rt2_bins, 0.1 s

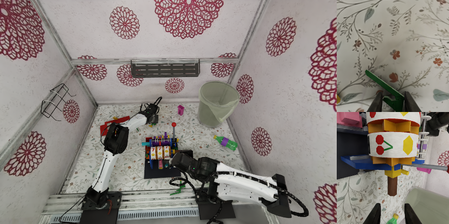R 177 -134 183, 69 17 -70, 71 3 71, 32. L 545 46 35, 58 -6 -81, -10 -99 0, 27. Camera -116 -46 884, 65 -3 -76, -4 -100 0

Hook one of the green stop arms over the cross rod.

0 128 128 128 128 128 128 168 128 128 129 128 127 128 255
